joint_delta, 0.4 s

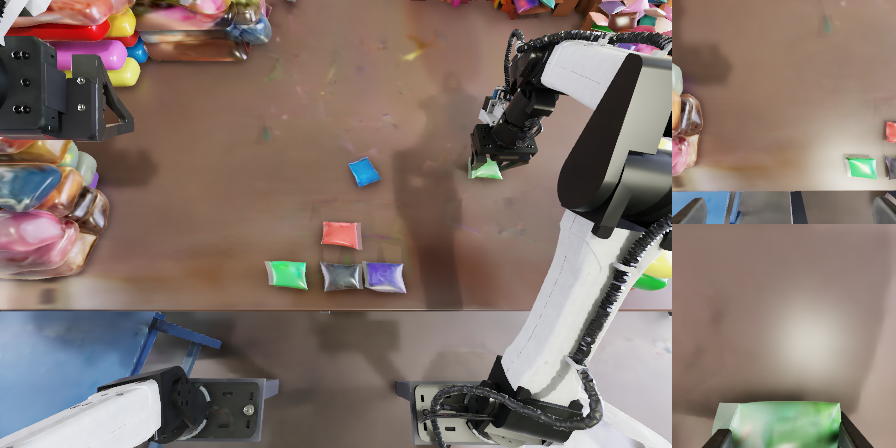R joints -12 135 106 -62 0 -11, 439 -306 13, -1 0 -100, -2 -100 0, 50. L joints 12 78 98 -85 6 11, 275 260 315, 44 0 -90, 0 -100 0, 93. Camera 55 -1 549, 42 1 -91, 1 -100 0

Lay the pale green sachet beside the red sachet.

R500500500500500500494 L500500500500500500501
